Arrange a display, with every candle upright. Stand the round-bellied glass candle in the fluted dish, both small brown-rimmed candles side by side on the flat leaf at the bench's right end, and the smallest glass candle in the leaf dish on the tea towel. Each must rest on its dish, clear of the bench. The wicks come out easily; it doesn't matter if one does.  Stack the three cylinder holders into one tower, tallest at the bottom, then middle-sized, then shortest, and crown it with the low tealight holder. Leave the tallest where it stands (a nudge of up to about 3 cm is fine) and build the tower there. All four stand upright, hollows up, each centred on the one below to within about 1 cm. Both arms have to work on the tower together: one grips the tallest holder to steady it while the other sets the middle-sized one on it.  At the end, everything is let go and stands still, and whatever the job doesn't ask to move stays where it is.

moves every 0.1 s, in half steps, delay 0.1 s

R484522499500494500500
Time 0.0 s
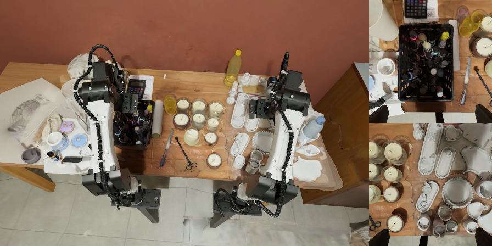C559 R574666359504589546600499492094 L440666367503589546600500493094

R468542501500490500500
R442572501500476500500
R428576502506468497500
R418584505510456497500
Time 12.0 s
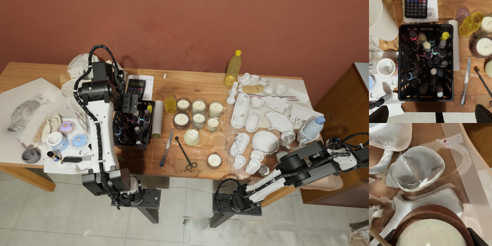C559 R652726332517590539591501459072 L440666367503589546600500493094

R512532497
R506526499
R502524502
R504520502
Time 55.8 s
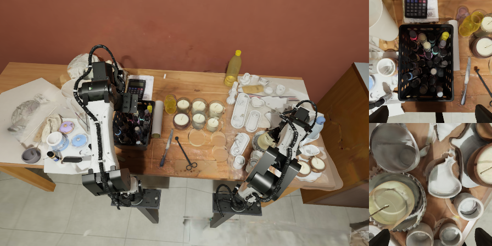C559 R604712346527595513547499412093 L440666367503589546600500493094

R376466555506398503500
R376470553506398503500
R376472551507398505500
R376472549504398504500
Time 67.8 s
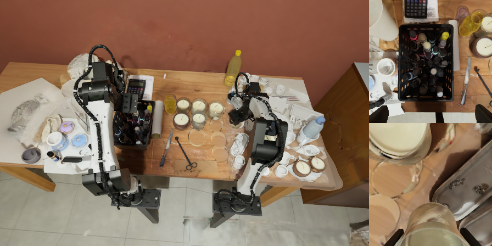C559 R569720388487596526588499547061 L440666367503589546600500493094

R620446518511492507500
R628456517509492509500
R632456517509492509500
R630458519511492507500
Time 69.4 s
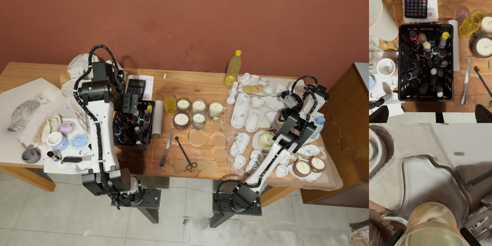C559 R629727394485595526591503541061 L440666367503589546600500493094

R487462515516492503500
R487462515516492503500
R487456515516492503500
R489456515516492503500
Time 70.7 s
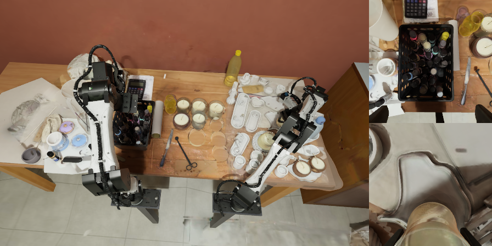C559 R629730393486596525591503541061 L440666367503589546600500493094

R493474509508496501500
R487454515516494503500
R486442519520492502500
R486444519520492502500
R487444517518492502500
R489444515518492502500
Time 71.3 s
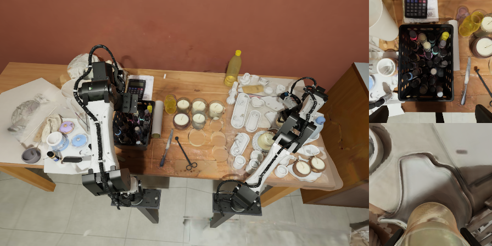C559 R629729393485595526591504541061 L440666367503589546600500493094

R489444515518494500500
R491444517518494500500
R491444517518494500500
R491444515516494501500
R491444517518494498500
R491444517518494498500
R491444517516494499500
R491444515516494501500
R491444515516494499500
R493442515518494498500
R493444515518494498500
R500500500500500500500
R500500500
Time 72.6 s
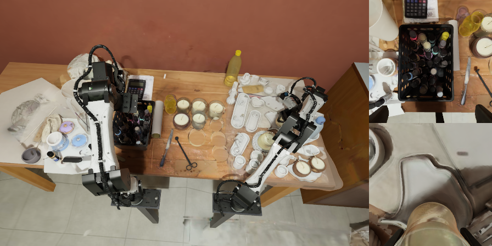C559 R629730394484595526591504541061 L440666367503589546600500493094

hold
R500494502
R498488504
R498488504
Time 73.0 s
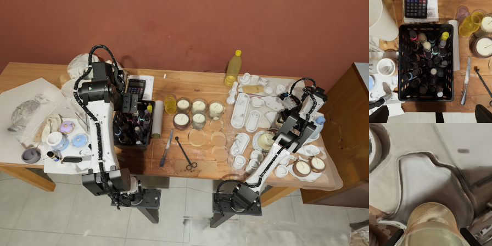C559 R629731393484596525591504541061 L440666367503589546600500493094

R497484508510498499500
R497478512514496501500
R493478515518494500500
R490478519522492502500
R488478519520492502500
R489478517516492503500
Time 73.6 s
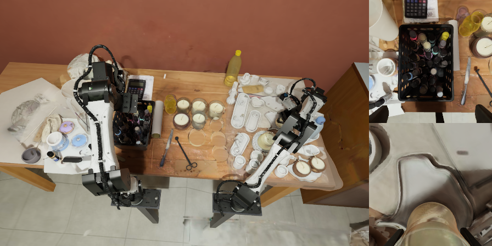C559 R629731394485595529591502541061 L440666367503589546600500493094

R489478515514492503500
R491478513512492503500
R491478511512492503500
R489478511512492503500
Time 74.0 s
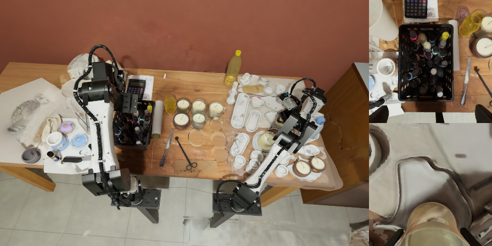C559 R629731394485594530591502541061 L440666367503589546600500493094

R489478511510492503500
R489476511510494503500
R489476511510494503500
R491476511510494503500
R491476509510494503500
R491476509510494503500
R489478511510494503500
R489478511510494503500
R489476511510494503500
R491476509510494503500
R491476509510494503500
R491484509510494503500
R489492511510494503500
R489498511510494503500
R491502509510494503500
R491502509510494503500
R491502509510494503500
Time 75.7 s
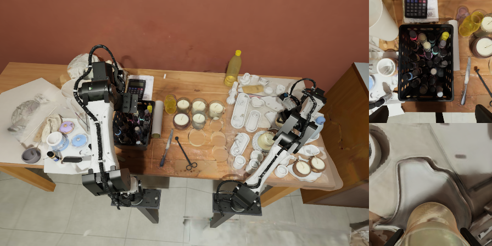C559 R629731394486594531591501541061 L440666367503589546600500493094

R489502511508494503525
R491502509508494505525
R491496509508494505516
R491494509508494505500
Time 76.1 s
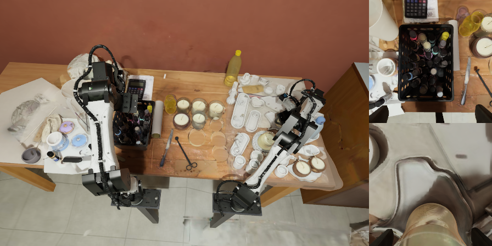C559 R629732395486594532591500541086 L440666367503589546600500493094

R489494509507494505500
R487494507507494505500
R488480503507494505500
R490464501507494505500
R492448499507494505500
R494434499506494503500
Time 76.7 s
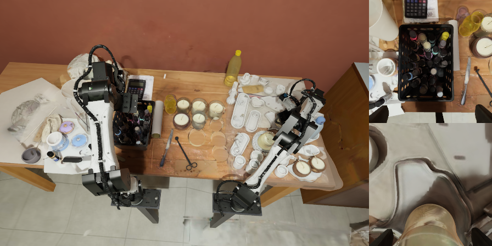C559 R629731395486594532591499541086 L440666367503589546600500493094

R496422496507494505500
R493420489505494506500
R479422490503500508500
R463430493499508512500
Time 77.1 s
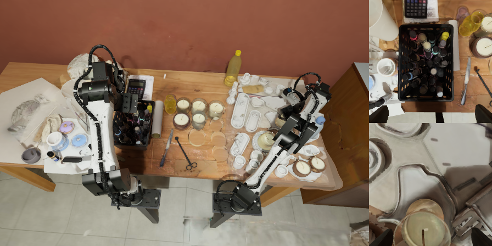C559 R631720396489593535591496542086 L440666367503589546600500493094

R436428485495524514500
R422412481493538515500
R400402457491558515500 L521512486502506498500
R392388441491574511500 L542522472504512498500
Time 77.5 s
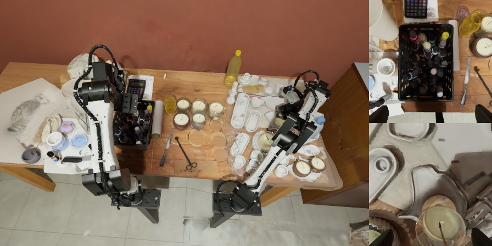C559 R622717393485595529596506527086 L440666367503589546600500493094

R401398424491588507500 L578540451507528493494
R415410425490596505500 L601542441515538491494
R427434424488602505500 L617546436521550484491
R431450424487604507500 L625548437524558480494
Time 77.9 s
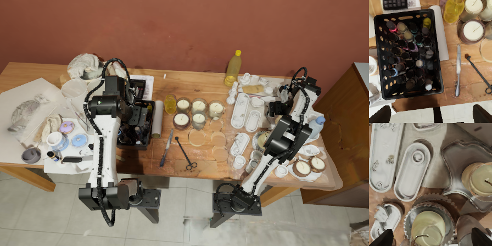C559 R604706380492597523598512485086 L454675356514589544597498474086

R433458420487606507500 L629550440526566478492
R432460414487606507500 L635550442528572475495
R432462408487606507500 L637548442530578473500
R427466400485606509500 L637546442530580471500
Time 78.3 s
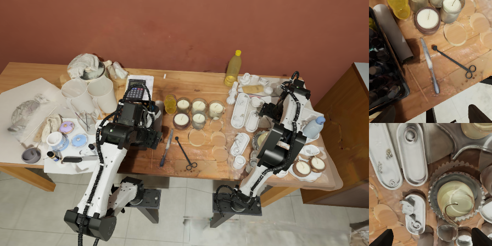C559 R594703371497599517583512445086 L471686344535584542583493445079

R422474390481606510500 L639542442532578471500
R417480383479606512500 L641540439532578471500
R413488373477604512500 L641536439529570469500
R408494366477604512500 L637532442527562469500
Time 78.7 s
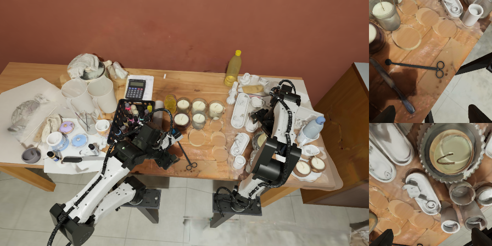C559 R580702355497600507541507409086 L493700328561575525546493411079

R415508373481590510500 L626524451523548470500
R424518384483578508500 L615516462522536472500
R449528418486556503500 L595506482518520474500
R467534449490540503500 L579504489514510479500
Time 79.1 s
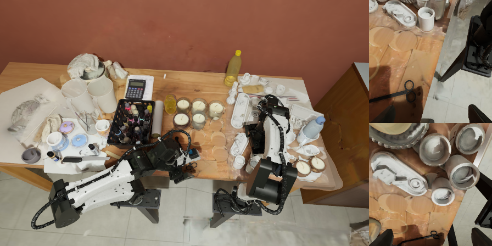C559 R568706339495600499504499400086 L509707317572569511518497402079

R486522473496524500500 L553490503510502481500
R493506487502514500500 L533484509509498483500
R497492494506506497500 L519482514507494485500
R497488494506502497500 L513488511503494490500
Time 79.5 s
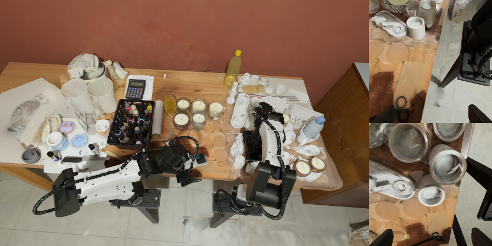C559 R567710336494600496494495400086 L514708317575565511516499401079

R495488490 L511494509503496494500
R495488490 L509494507503496494500
R495488488 L509496507503496494500
R497490488 L508496505501496494500
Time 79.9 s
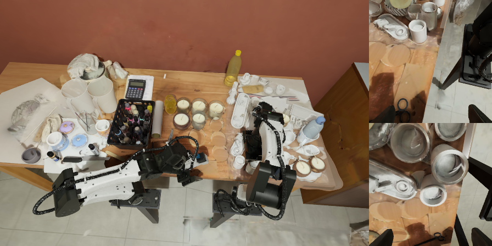C559 R567710337494600496494496400086 L515707317576564512516499401079

R497490488 L508496505501498494500
R497488488 L507496505
R497488488 L508496505
R497488488 L508496503
R497488488 L508496503
R497488488 L508496505
R497490488 L508496503
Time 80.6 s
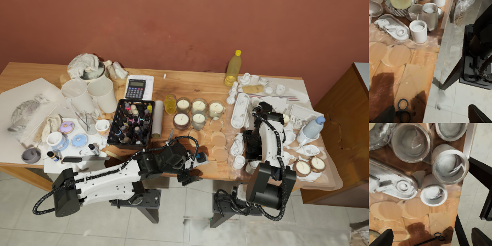C559 R567709337494600498494498400086 L515707317576564512517499401079

R497496488 L508496503
R497500488 L507496505
R497502488 L507498505
R497502490 L508496503
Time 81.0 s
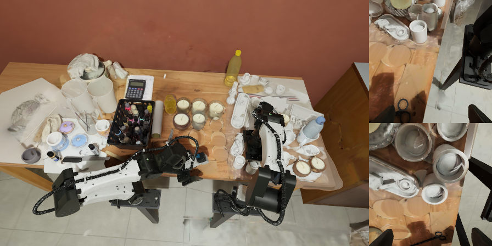C559 R566709336495600499494499400086 L515707317576564512517499401079

R497502490 L508496503
R499500490 L508496503
R499500490 L508496505
R499500490 L508496503
R499500490 L508496503
R499500490 L507496505
R499500492 L507496505
R499500494 L507496505
L508496503
L508496503
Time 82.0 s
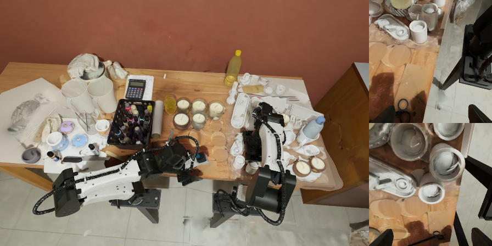C559 R566708335494600498494498400086 L515707317576564512517499401079

R500524500500502502500 L506498501
R496568500 L506500501
R494588503 L504500502
R499562516508502501500 L504498504
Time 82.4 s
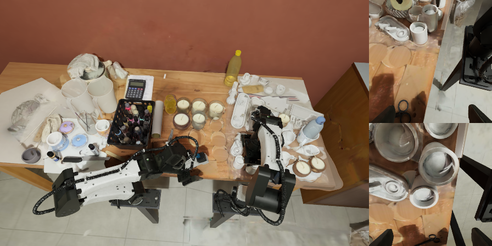C559 R565715332493599493494492400086 L515707317576564512517499401079

R505524534516502501500 L504498504
R505504538516502499500 L504498504
R503502530512500501500 L504498502
R500500524510500501500 L506498501
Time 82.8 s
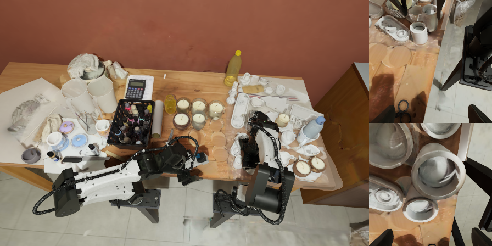C559 R565720332493600494494494400086 L515707317576563512517499401079

R502500520508502501500 L504498502
R500500520508500501500 L504498504
R500500520508500501500 L502500502
R500500520508500501500 L502500502
R500500520508500501500
R502500520508502501500
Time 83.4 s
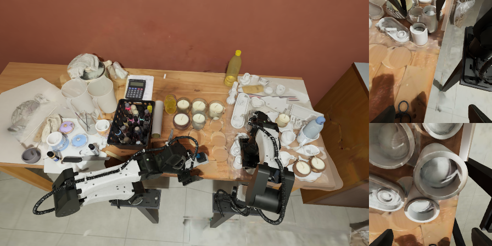C559 R565720332494600495494494400086 L515707317577563513517499401079

R499500516506502501500
R499500516506500501500
R499500514506500501500
R499500514506500501500
